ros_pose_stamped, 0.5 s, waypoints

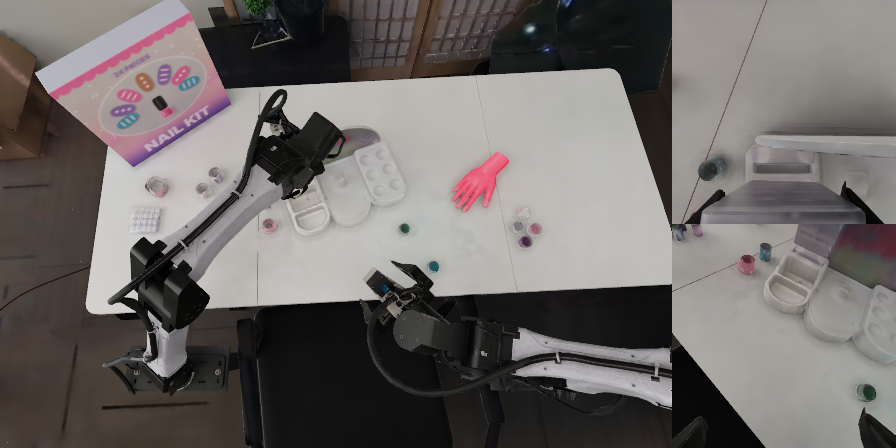R 166 -34 149, 63 51 -59, 72 -67 20, 91. L 429 147 153, 52 16 -84, 35 -94 4, 66. Camera 51 46 898, 31 1 -95, 0 -100 -1
right_pose: {position: {x: 0.1664, y: -0.0336, z: 0.1494}, orientation: {x: -0.797, y: -0.397, z: -0.445, w: 0.096}}
right_gripper: {position: 0.0914}
left_pose: {position: {x: 0.4292, y: 0.1471, z: 0.1532}, orientation: {x: -0.942, y: -0.176, z: -0.284, w: 0.032}}
left_gripper: {position: 0.0663}

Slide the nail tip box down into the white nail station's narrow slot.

right_pose: {position: {x: 0.1664, y: -0.0337, z: 0.1491}, orientation: {x: -0.797, y: -0.398, z: -0.444, w: 0.096}}
right_gripper: {position: 0.0918}
left_pose: {position: {x: 0.4425, y: 0.1485, z: 0.1426}, orientation: {x: -0.942, y: -0.182, z: -0.279, w: 0.039}}
left_gripper: {position: 0.0553}
